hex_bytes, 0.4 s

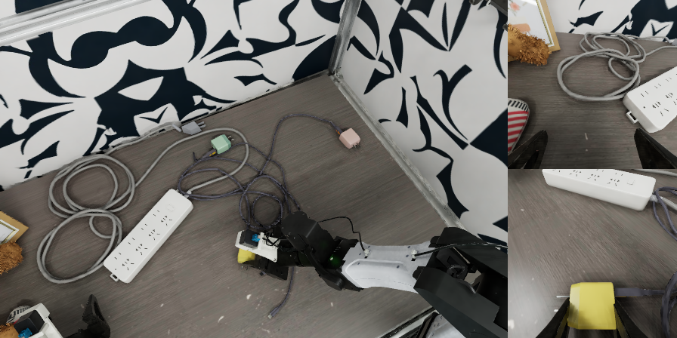R -17 755 183, -78 61 13, 17 1 99, 42. L -381 712 57, -32 42 85, 91 -10 39, 95. Camera 776, -1 88 47, 100 1 0

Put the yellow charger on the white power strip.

A9E7D768C7EC7FB812FFF800800800800800800000
